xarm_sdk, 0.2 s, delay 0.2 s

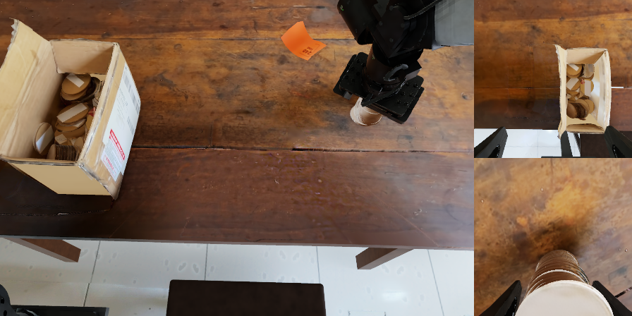R 377 -201 41, 28 -20 -94, -55 -83 1, 73. L 279 357 313, 46 1 -89, 1 -100 -1, 95. Camera 19 18 503, 47 2 -88, 3 -100 -1
right.set_servo_cartesian([376.9, -200.7, 41.5, 179.1, -20.3, -33.1])
right.set_gripper_position(656)
left.set_servo_cartesian([279.0, 356.6, 312.7, -179.4, -27.7, 0.0])
left.set_gripper_position(849)

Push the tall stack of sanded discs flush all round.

right.set_servo_cartesian([378.6, -199.9, 49.8, 179.7, -20.7, -33.5])
right.set_gripper_position(660)
left.set_servo_cartesian([278.9, 356.6, 312.7, -179.4, -27.7, 0.0])
left.set_gripper_position(850)
